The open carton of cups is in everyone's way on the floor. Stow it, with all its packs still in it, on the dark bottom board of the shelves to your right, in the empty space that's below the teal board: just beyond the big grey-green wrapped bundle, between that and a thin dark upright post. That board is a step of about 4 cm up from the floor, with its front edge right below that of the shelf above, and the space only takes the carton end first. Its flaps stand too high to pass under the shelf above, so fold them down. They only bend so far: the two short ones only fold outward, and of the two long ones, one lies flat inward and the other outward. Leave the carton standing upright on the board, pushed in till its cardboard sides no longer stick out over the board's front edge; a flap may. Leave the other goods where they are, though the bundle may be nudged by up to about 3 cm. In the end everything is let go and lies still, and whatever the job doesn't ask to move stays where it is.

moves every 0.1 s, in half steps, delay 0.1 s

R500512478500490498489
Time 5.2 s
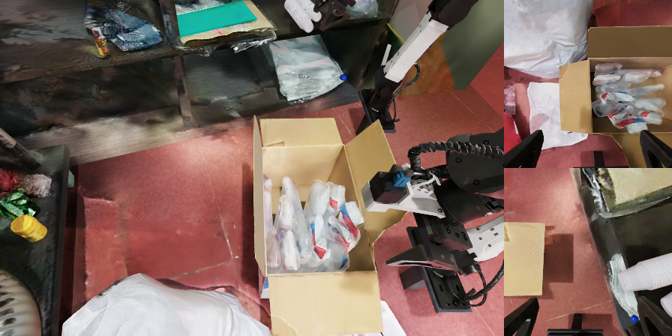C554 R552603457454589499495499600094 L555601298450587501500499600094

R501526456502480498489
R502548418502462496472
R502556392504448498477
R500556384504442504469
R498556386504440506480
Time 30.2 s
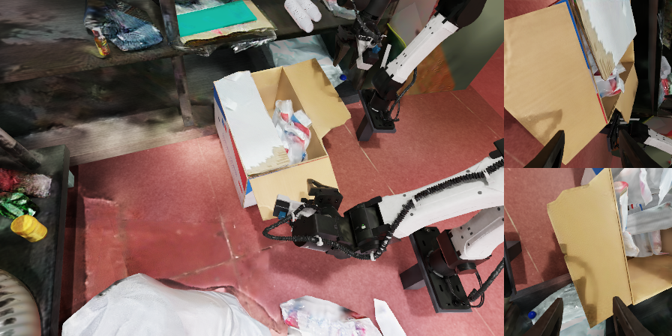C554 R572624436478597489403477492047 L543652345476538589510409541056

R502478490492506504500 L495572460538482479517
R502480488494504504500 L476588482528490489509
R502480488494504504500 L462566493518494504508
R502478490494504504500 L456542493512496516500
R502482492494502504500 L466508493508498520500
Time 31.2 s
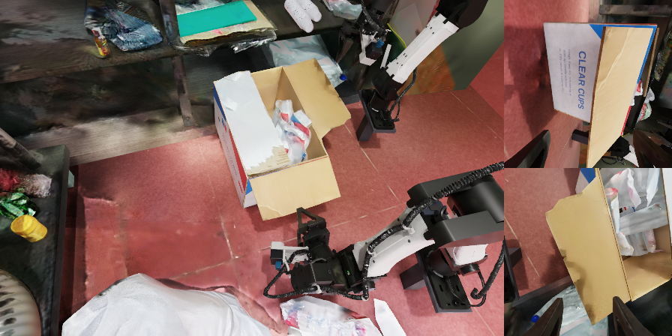C554 R573621434475596486403475497047 L541673338469526591485404523080

L494486498504502512500
L494490498502502510500
L496496496500500508500
L498500496
hold
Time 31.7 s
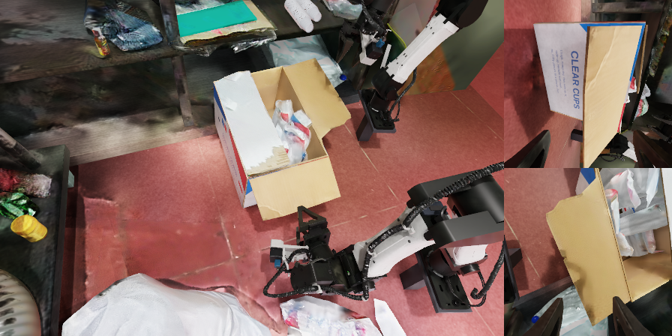C554 R573621434475596486403474497047 L540671338469523592490403521080

hold
hold
hold
L494508524502500500495
L485514546504500500495
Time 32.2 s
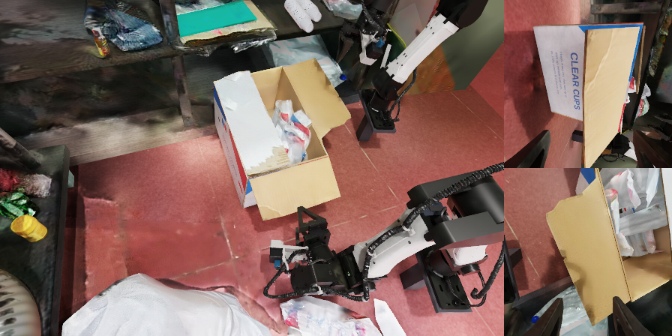C554 R573621434475596486403474497047 L540671338468522592492403521079

L481514564506498498485
L474506578506498498487
L469470553504494502481
L467438529504490504487
L472416511502488504484
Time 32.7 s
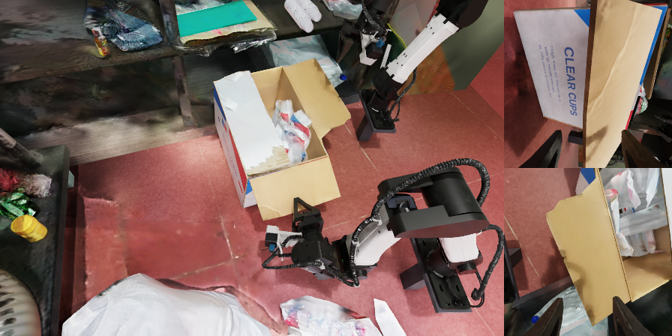C554 R573621434475596486403474497047 L539674349472518594491402516055

L478398508500490504490
L482406510498492504487
L486422514498494502491
L490454514498496498461
L492476512498496494465
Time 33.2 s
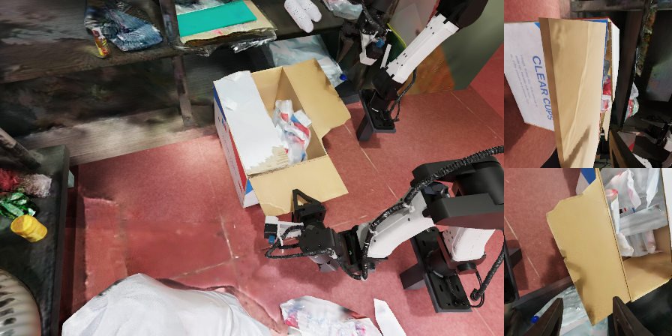C554 R573621434475596486403474497047 L536660349469516594494401515024

L492482512498496496487
L492502510494492494500
L492504510494492494500
L492504510494492494500
L492486512494494494498
L490468516494494494498
